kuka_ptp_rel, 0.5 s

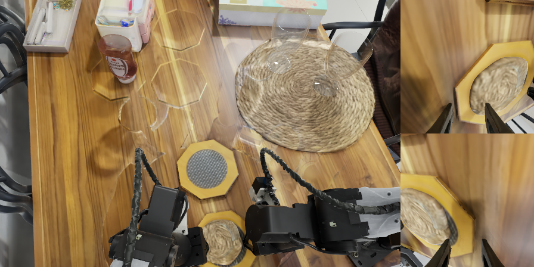R joints 61 81 37 -25 -4 83, 127 -56 20, 10 34 -93, -35 -87 -36, 39. L joints -44 96 52 -37 21 -23, 177 58 21, -14 -36 -92, -35 -85 39, 40. Camera 138 71 714, 34 -20 -92, -51 -86 0

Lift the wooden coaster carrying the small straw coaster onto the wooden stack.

R: PTP_REL {A1 0.39, A2 2.50, A3 2.07, A4 0.40, A5 0.13, A6 0.42}
R: GRIP(38.3)
L: PTP_REL {A1 -2.11, A2 0.75, A3 0.81, A4 0.74, A5 -0.28, A6 -2.27}
L: GRIP(38.4)
